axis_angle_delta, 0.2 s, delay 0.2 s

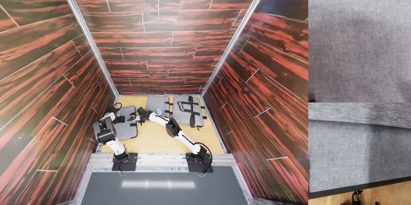R 360 238 19, 22 53 -82, 93 14 34, 31. L 331 436 40, 30 4 -95, 13 -99 -1, 89. Camera -118 52 907, 63 1 -78, 1 -100 -1

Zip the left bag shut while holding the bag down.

right position: 0.0 -0.1 -0.3; rotation: -0.05 0.90 0.43 0.4; gripper: 0.0
left position: -2.0 -1.1 -1.9; rotation: -0.44 0.89 -0.07 4.5; gripper: 9.0
